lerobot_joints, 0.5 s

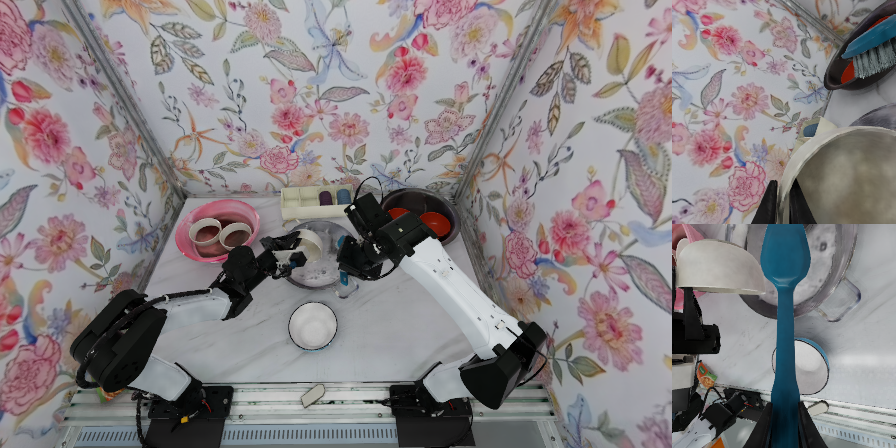R joints 36 82 91 -73 -11 55, 241 -89 265, 24 41 -88, -22 -86 -46, 19. L joints -33 89 36 52 8 59, 368 41 227, 76 -64 -1, -33 -38 -86, 9. Camera -125 -64 872, 64 0 -77, -1 -100 0
{"right_j1.pos": 35.5, "right_j2.pos": 82.0, "right_j3.pos": 90.8, "right_j4.pos": -72.7, "right_j5.pos": -11.4, "right_j6.pos": 54.8, "right_grip.pos": 20, "left_j1.pos": -32.7, "left_j2.pos": 88.8, "left_j3.pos": 36.1, "left_j4.pos": 51.8, "left_j5.pos": 7.5, "left_j6.pos": 59.1, "left_grip.pos": 10}

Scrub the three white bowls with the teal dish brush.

{"right_j1.pos": 35.5, "right_j2.pos": 82.0, "right_j3.pos": 90.8, "right_j4.pos": -72.7, "right_j5.pos": -11.4, "right_j6.pos": 54.8, "right_grip.pos": 0, "left_j1.pos": -38.8, "left_j2.pos": 62.3, "left_j3.pos": 30.9, "left_j4.pos": 17.2, "left_j5.pos": -11.2, "left_j6.pos": 35.8, "left_grip.pos": 0}
